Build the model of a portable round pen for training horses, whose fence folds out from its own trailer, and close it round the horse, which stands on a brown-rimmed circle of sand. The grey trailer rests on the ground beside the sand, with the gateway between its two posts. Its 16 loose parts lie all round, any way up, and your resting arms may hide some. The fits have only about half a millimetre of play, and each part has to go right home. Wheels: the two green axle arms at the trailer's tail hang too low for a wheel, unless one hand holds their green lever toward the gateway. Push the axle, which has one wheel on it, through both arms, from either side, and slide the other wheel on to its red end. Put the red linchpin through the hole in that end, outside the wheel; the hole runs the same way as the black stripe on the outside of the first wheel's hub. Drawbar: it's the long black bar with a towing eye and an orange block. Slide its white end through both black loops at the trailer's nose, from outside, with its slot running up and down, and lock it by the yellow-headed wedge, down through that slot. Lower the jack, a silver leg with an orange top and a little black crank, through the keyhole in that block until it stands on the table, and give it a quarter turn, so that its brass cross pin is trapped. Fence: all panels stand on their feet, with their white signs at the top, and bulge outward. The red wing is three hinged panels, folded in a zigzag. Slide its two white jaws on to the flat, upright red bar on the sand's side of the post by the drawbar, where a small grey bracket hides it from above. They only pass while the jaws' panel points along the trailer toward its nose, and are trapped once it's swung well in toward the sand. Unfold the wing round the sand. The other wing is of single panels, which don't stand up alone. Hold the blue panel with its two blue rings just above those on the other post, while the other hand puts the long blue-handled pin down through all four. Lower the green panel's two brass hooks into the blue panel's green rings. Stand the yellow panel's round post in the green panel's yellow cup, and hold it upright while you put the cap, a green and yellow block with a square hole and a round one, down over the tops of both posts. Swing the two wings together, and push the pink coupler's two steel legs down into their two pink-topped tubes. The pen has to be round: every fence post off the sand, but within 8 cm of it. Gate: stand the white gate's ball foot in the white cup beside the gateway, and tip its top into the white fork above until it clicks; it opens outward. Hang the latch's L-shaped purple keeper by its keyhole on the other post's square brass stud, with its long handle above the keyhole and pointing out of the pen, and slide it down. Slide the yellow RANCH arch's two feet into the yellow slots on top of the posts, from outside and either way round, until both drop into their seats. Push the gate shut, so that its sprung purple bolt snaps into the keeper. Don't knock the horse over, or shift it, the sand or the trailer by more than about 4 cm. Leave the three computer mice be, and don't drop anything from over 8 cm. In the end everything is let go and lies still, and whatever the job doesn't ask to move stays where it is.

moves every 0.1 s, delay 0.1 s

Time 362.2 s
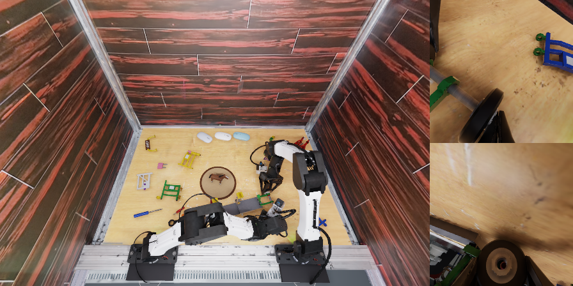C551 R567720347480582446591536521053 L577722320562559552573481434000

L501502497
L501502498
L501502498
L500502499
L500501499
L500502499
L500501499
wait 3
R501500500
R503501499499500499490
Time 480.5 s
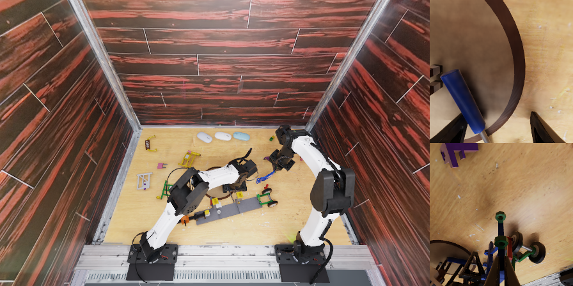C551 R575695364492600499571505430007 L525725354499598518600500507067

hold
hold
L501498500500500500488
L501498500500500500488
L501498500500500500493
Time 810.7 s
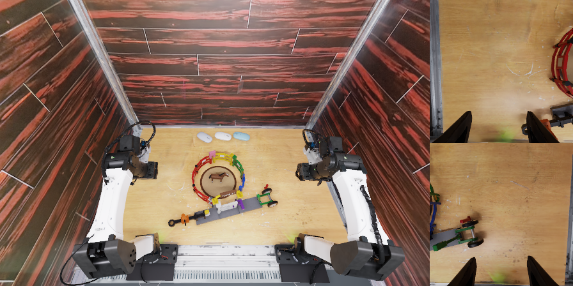C551 R595671345497593536600503502059 L431671347501593538600499500059

R504499504502502498500
R503499502
hold
hold
hold
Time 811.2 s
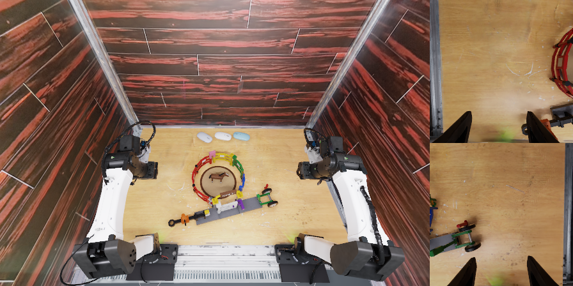C551 R597670347499592539600501500059 L431671347501593538600499500059

hold
hold
hold
hold
hold
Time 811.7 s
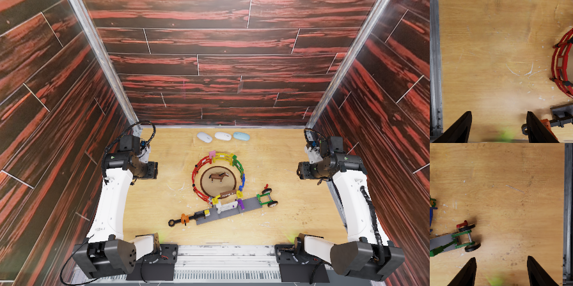C551 R597670347500592539600501500059 L431671347501593538600499500059

hold
hold
hold
hold
hold
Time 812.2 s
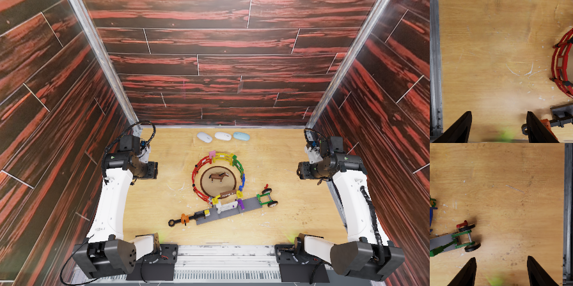C551 R597670347500592539600501500059 L431671347501593538600499500059

hold
hold
hold
hold
hold
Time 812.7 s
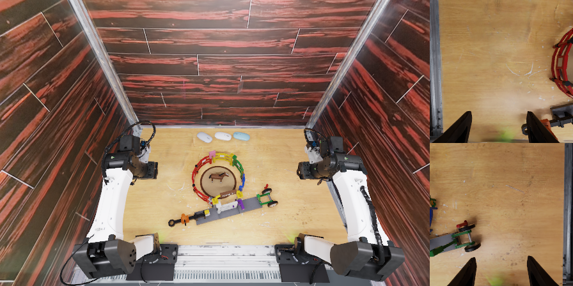C551 R597670347500592539600501500059 L431671347501593538600499500059

done
